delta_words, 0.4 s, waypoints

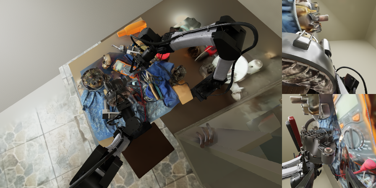R -38 679 266, -66 46 -59, 39 88 26, 52. L -116 655 135, -47 2 88, 5 -100 5, 23. Camera 780, 0 98 20, 100 0 0

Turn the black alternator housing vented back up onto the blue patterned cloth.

R left 11 up 3 away 2 tipnear 10 ccw 8 tipright 5 close 1 L left 1 down 7 away 3 tipaway 1 tipright 4 close 23
